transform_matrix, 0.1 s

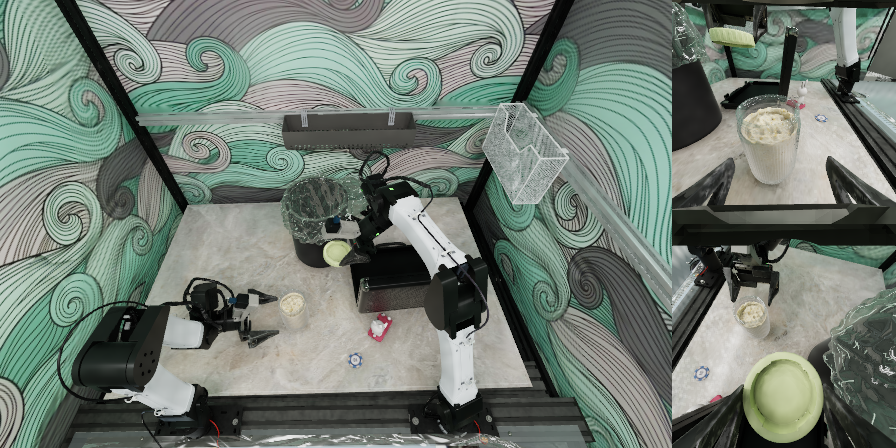R 359 -41 211, -11 69 -71, 97 24 8, 77. L 235 141 90, 17 -98 -14, -99 -17 0, 95. Camera -114 -41 868, 65 1 -76, -1 -100 -2
right matrix: -0.229 0.967 -0.112 0.359 0.682 0.241 0.691 -0.041 0.695 0.082 -0.714 0.211; gripper: 0.077
left matrix: 0.029 -0.986 0.165 0.235 -0.139 -0.168 -0.976 0.141 0.990 0.005 -0.142 0.090; gripper: 0.095

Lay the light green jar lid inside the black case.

right matrix: -0.187 0.974 -0.132 0.358 0.693 0.225 0.685 -0.067 0.697 0.037 -0.716 0.200; gripper: 0.037
left matrix: 0.071 -0.964 0.257 0.232 -0.170 -0.266 -0.949 0.158 0.983 0.024 -0.183 0.087; gripper: 0.096
